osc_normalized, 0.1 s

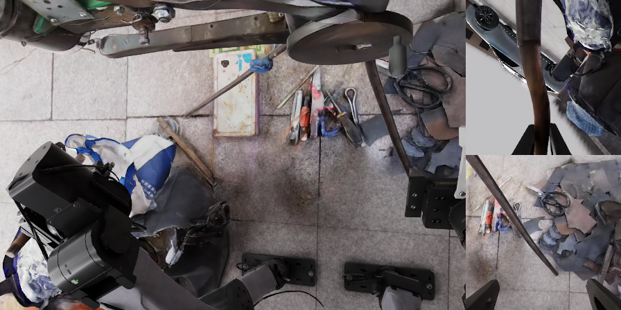R 276 -173 309, 49 2 -87, 1 -100 -2, 92. L 191 437 483, -28 93 -22, -71 -36 -61, 16. Camera 300 -1 855, 1 30 -96, 0 -96 -30

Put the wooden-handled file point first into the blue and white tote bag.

[0.000, 0.000, 0.000, 0.000, 0.000, 0.000, -1.00, -0.003, 0.083, -0.055, -0.046, 0.077, 0.044, 1.00]
